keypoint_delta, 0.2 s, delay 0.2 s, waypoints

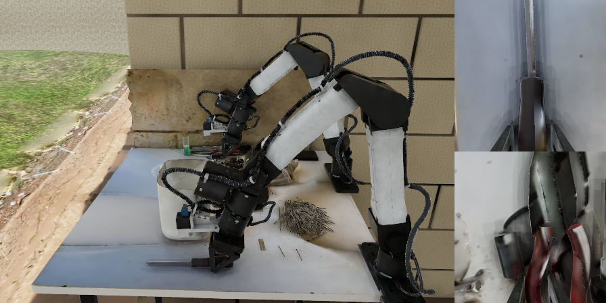R -9 532 1271, -37 93 4, 7 -1 100, 21. L -26 532 660, -36 93 0, 2 1 100, 36. Camera 546, 0 38 92, 100 0 0

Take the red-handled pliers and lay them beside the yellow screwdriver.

R532422486491493502487497460 L542426489495487540491503518
